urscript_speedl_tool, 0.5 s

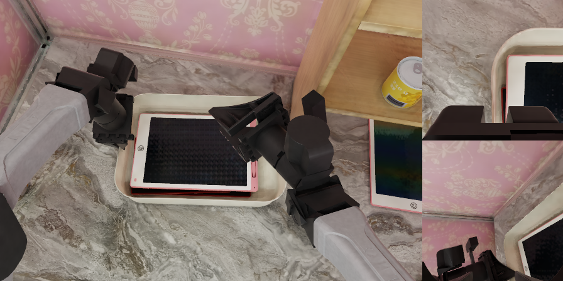R 19 569 304, -52 27 81, 32 94 -10, 58. L -194 710 318, 0 97 24, 100 1 -3, 3. Camera 775, 0 91 42, 100 -1 0

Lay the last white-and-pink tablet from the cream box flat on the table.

speedl(in_tool([-0.016, 0.119, -0.005, -0.65, -0.10, -0.71]), a=5) # right
rq_move(226) # right
speedl(in_tool([0.000, 0.000, 0.000, 0.00, 0.00, 0.00]), a=5) # left
rq_move(255) # left
